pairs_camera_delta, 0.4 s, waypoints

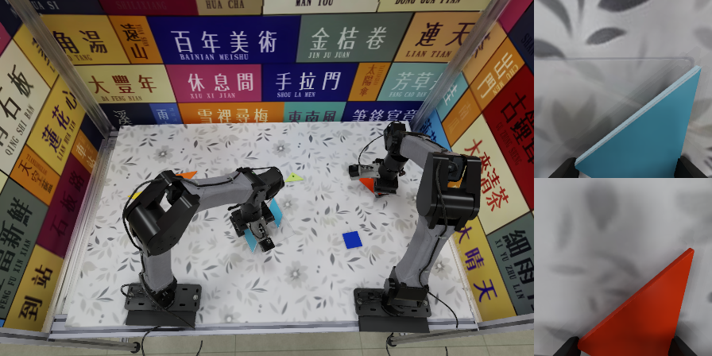R 369 28 1025, -1 50 87, 14 -86 50, 66. L -42 154 938, 2 59 81, -89 39 -25, 68. Camera 906, 1 -51 -86

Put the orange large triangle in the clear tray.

R: grip=-6 | L: position x=-1 y=-2 z=-2 rotation rx=+0.3 ry=+0.2 rz=-0.3 grip=-6
